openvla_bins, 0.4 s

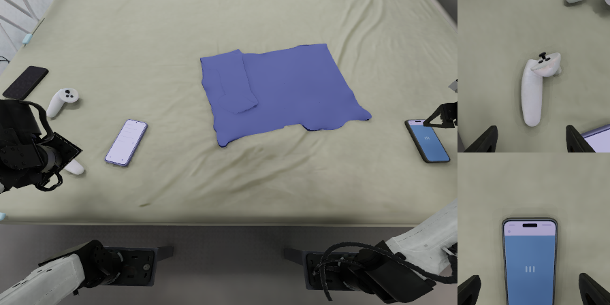R 652 -91 550, -1 16 99, 100 -2 1, 94. L -443 18 464, -54 3 84, 53 -76 37, 65. Camera 531, 0 -42 -91

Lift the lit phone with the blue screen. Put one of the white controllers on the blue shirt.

128 128 128 128 128 128 255 128 127 127 129 128 128 176
